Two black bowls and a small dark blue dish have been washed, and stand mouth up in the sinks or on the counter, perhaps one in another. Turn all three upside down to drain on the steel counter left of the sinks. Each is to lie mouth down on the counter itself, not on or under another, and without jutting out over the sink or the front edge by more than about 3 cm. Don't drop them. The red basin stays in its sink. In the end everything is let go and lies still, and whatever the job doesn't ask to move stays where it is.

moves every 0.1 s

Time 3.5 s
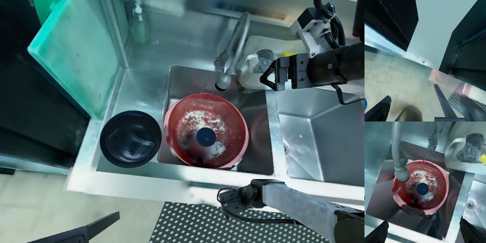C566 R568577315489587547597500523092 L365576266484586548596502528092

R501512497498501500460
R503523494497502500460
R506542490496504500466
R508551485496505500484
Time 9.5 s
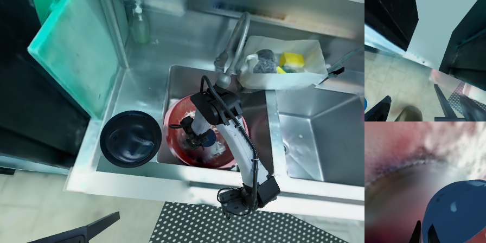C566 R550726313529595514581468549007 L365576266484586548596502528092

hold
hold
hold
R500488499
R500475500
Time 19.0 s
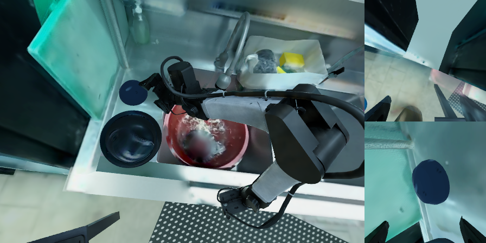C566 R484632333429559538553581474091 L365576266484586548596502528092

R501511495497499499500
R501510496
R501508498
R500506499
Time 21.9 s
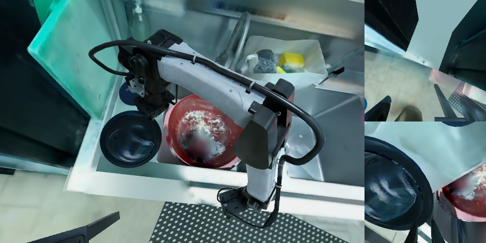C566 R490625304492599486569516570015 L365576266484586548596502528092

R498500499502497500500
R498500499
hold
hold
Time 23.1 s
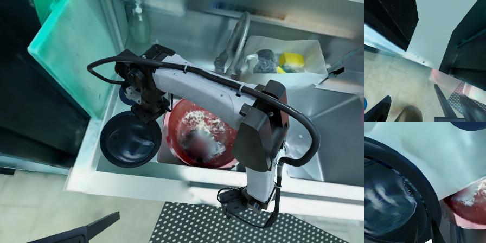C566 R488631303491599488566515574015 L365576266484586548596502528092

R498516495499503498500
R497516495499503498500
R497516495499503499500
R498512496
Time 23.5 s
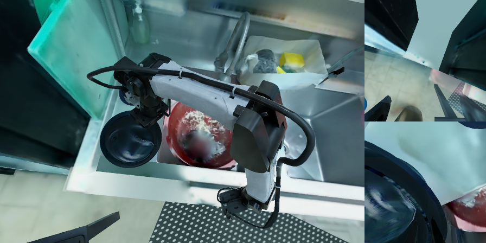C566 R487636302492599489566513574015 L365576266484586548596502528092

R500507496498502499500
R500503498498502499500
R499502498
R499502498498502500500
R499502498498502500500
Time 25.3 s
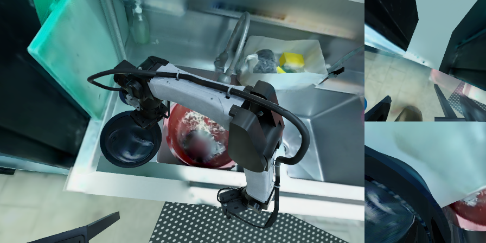C566 R487638301493599488568513572015 L365576266484586548596502528092

R498504498
R499503498
R499503498
R500502497
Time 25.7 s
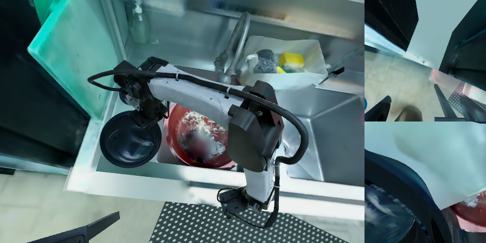C566 R486639301492599488568514572015 L365576266484586548596502528092

R500501497
R500501498
hold
hold
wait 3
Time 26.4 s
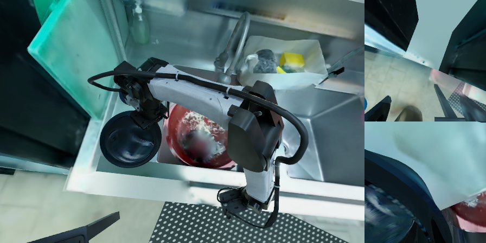C566 R486639301493599488568514572015 L365576266484586548596502528092

R500500499500500500485
R500500499500500500485
hold
hold
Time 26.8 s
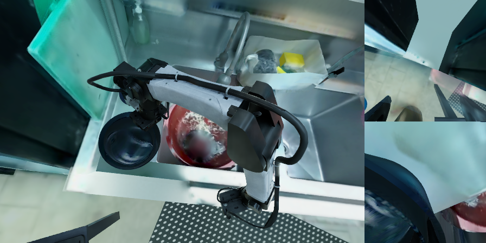C566 R486639301493599488568513572005 L365576266484586548596502528092

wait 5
R500494499
R500488499
R499480501
R498472501
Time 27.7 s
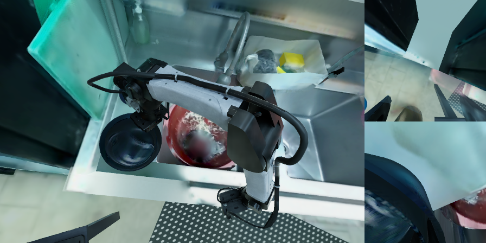C566 R488639299496599486568513572005 L365576266484586548596502528092

R494473505502500503496
R489476510504501506496
R489480512504501507496
R491481511504501506496
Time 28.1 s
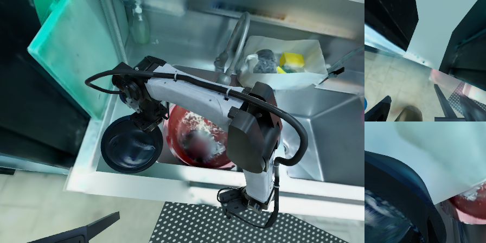C566 R488637298498599485568513572005 L365576266484586548596502528092

R491481511504501506496
R491481512504501506496
R492483510504501506496
R495488507502501504496
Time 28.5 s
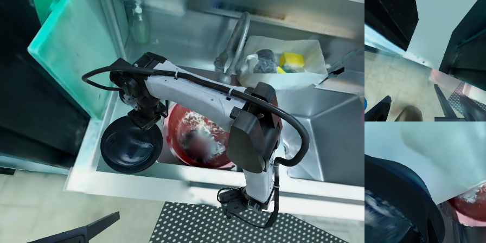C566 R486635300495599487568513573005 L365576266484586548596502528092

R498491504
R498491503
R499494502
R500495502
R500495502
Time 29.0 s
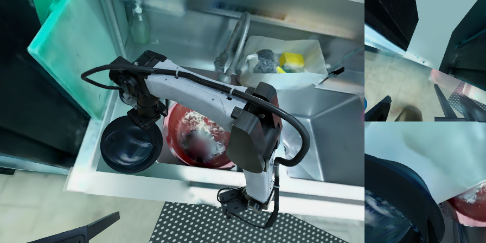C566 R486634300494599487568514573005 L365576266484586548596502528092

R500495502
R500495502
R499496501
R499496501
R499496501
R500496501
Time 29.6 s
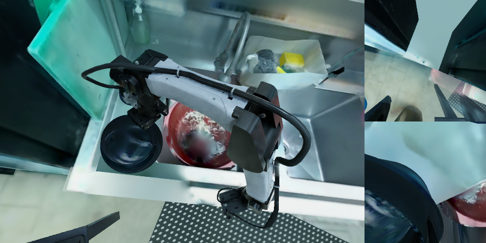C566 R486633300493599487568514572005 L365576266484586548596502528092

R500497500
hold
hold
R500502499
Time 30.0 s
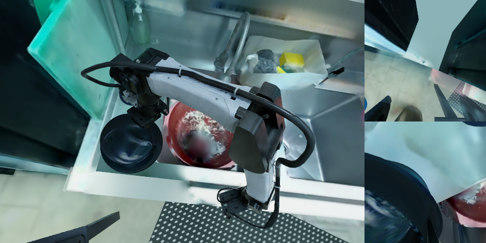C566 R486632300493599488568514572005 L365576266484586548596502528092

R500502500
R500502499
R500502499
R501502499
R500502500
R500502500
R500489500
R500477500
R499462501
R498455501
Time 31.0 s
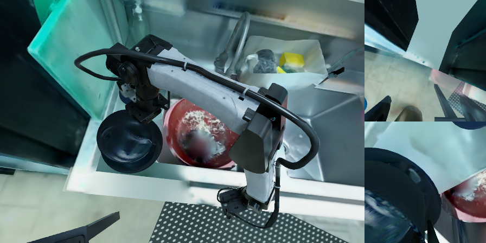C566 R486624300493599488568514572005 L365576266484586548596502528092

R498454513509496505496
R497458525516493508496
R503463542529488511496
R508458558540485514496
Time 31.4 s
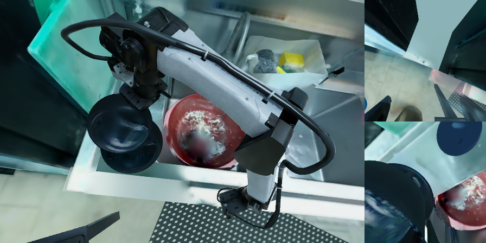C566 R482608309478597506561509579005 L365576266484586548596502528092

R519458566548484510496
R530466565549485502496
R530487567550487490496
R529502569549490481496
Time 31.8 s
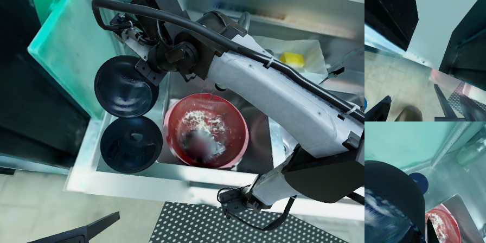C566 R485593331458575551550472582005 L365576266484586548596502528092

R527517570548494472496
R527522569548497467496
R526523567548502463496
R525527566547505461496
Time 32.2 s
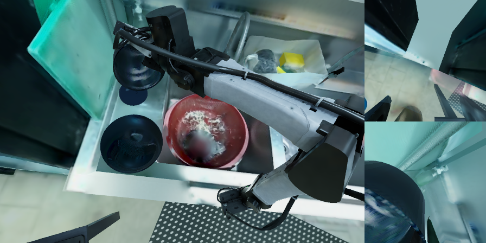C566 R487592353463541583537424554005 L365576266484586548596502528092

R522538564546509462496
R520549560544510463496
R513552550542507471496
R503548540540501477496
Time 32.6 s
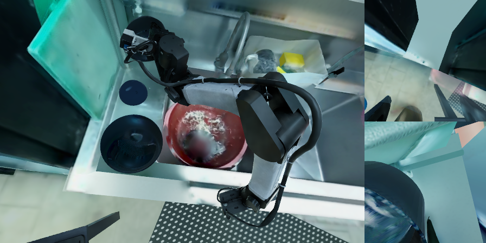C566 R489597373471492595523403499005 L365576266484586548596502528092

R491549527535492484496
R477547518532483488496
R476540511521485492496
R480533505512490494496
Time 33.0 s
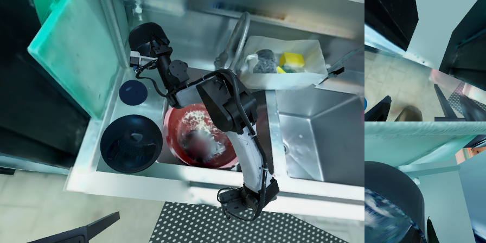C566 R485613381456470585515405474005 L365576266484586548596502528092

R488524503507496498496
R495518504506499501496
R501512504504502501496
R504511503502503501496
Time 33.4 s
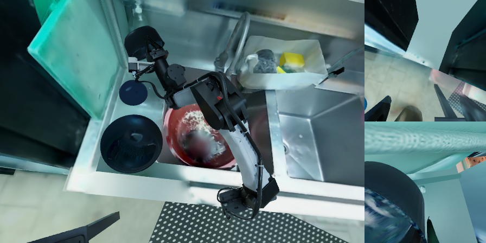C566 R481616381451467581516406471005 L365576266484586548596502528092

R506510503501504501496
R506511504501504501496
R506510504500504501496
R507511504500504501496
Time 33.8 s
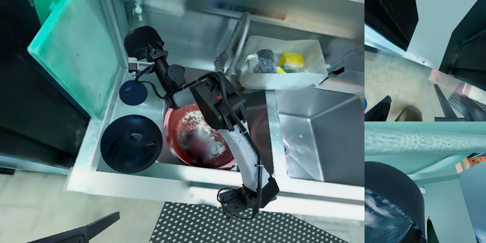C566 R481617381451465580517406470005 L365576266484586548596502528092

R506510503500504500496
R505509503499504500496
R505509503498504499496
R505508503498503499496
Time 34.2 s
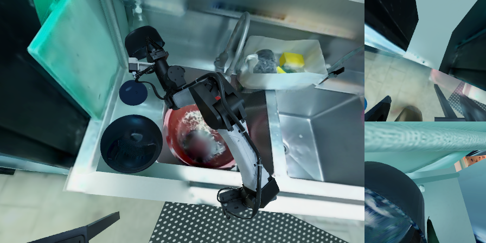C566 R482617381453464580517407468005 L365576266484586548596502528092

R503508502
R502508501
R501508501
R501508501
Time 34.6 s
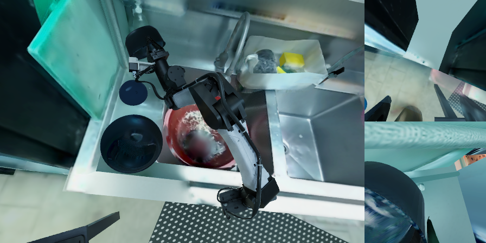C566 R482617382454464581517407468005 L365576266484586548596502528092

R501507501
R501507501
R501507500
R501507501
R501507500
R501506500
R500506500
R501506500
R500506500
R501506500
R500506500
R500506500
R500505500
R500505500
R500505500
R501505500
R500505500
R500505500
R500505500
R500504500
R500504500
R500504500
R500504500
R500504501
R500504500
R500504500
R503510496496500498520
R505517493492500496520
R506511488489500494514
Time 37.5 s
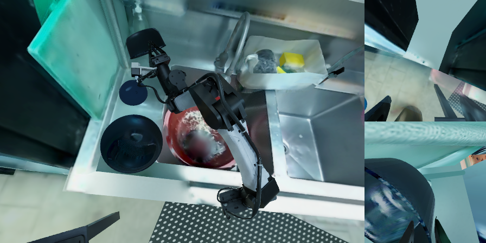C566 R485626380453473584510404475025 L365576266484586548596502528092

R506494485488499495500
R504472485492498498500
R501446489498499503500
R499447492500499505500
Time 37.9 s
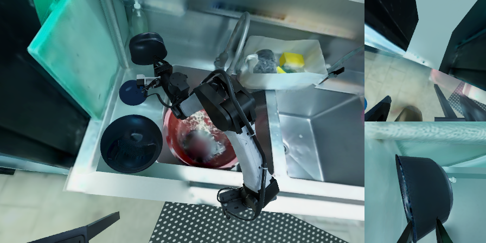C566 R489636375452497588496400495028 L365576266484586548596502528092

R497454493501498506500
R494455495503498507500
R492455497504498508500
R492456498505498509500
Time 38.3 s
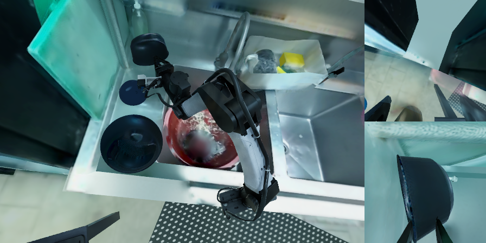C566 R490636374452501588494400498028 L365576266484586548596502528092

R492456498506498509500
R491456498506498509500
R491456498506497508500
R493456499506498508500
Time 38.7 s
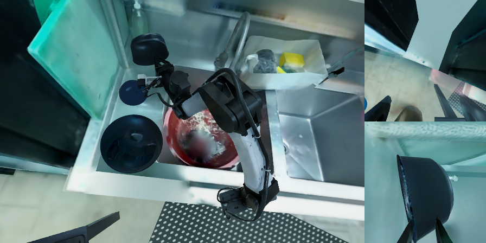C566 R490635374453501588495400499027 L365576266484586548596502528092

R493458500506498507500
R493463500506498507500
R494473499505498505500
R494484499503498503500
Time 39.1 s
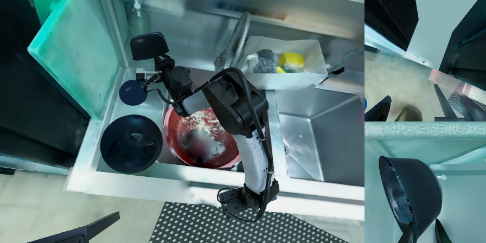C566 R489627374453496588500400495026 L365576266484586548596502528092

R495492500502498501500
R496494500
R496494500
R497494501
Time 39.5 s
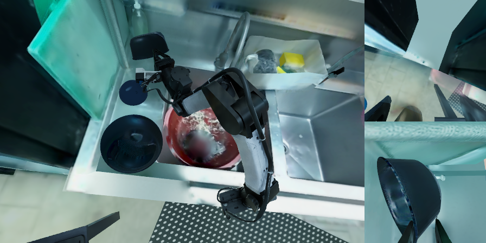C566 R489626374452495588501400495026 L365576266484586548596502528092

R497495500
R498497500
hold
hold
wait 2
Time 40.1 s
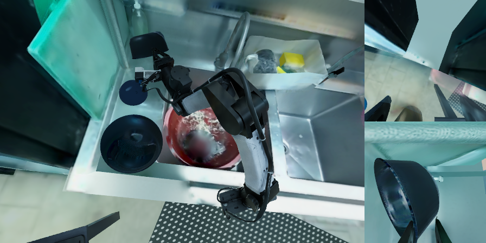C566 R488625374452494587501400494026 L365576266484586548596502528092

R501510498491500495540
R503521497483500489540
R505523493478500487540
R508522491478501488527
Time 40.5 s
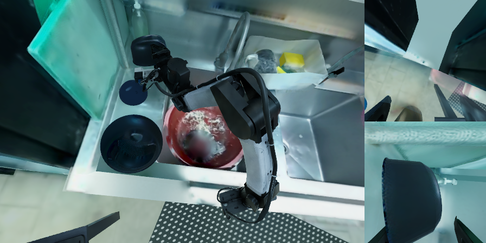C566 R488629373452516586489401512083 L365576266484586548596502528092

R509521490479501490515
R508518490481501491500
R505517494483502492500
R502514499485502494500
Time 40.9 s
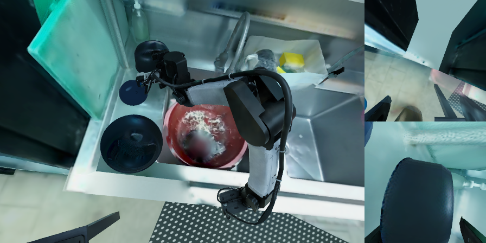C566 R491636369456541580477409534091 L365576266484586548596502528092

R499507505491502497500
R498503508494502499500
R498504507
R500509505499501501500
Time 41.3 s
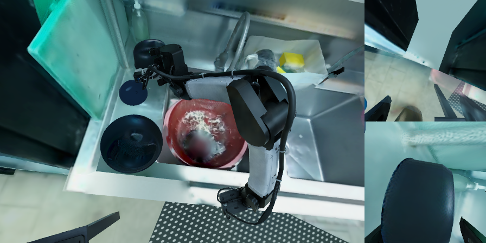C566 R490635371457547577475412540091 L365576266484586548596502528092

R510520489497501499500
R519527474494501497500
R526532462490501494500
R526523460490501494500
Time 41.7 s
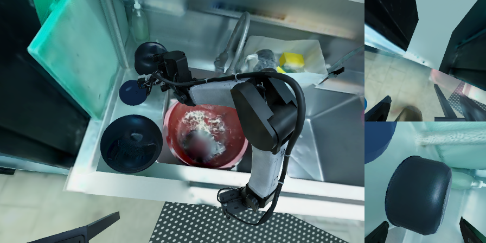C566 R493636364457549576474413541091 L365576266484586548596502528092

R519503471494501496500
R516498478495502497500
R513511485495502497500
R512524489493502496500
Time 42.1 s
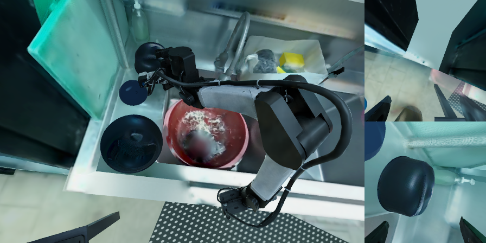C566 R495626360455545577476411539091 L365576266484586548596502528092

R511536490492502494500
R511538491492502494500
R511537491492502494500
R510537491492502494500
